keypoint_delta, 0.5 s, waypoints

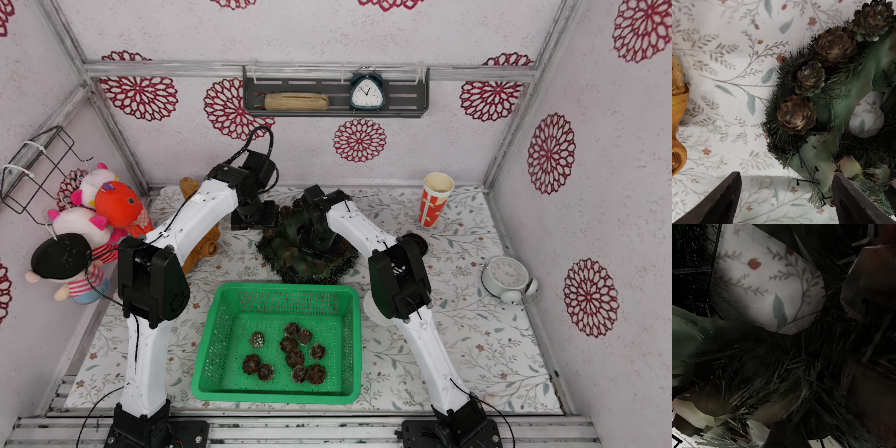R -58 824 568, -27 96 4, 94 27 -23, 0. L -192 728 609, 0 94 33, 100 0 1, 65. Camera 873, 1 76 65, 100 -1 0

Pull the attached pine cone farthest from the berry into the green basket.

R501527498513504491514501490 L513561543504503492495501496
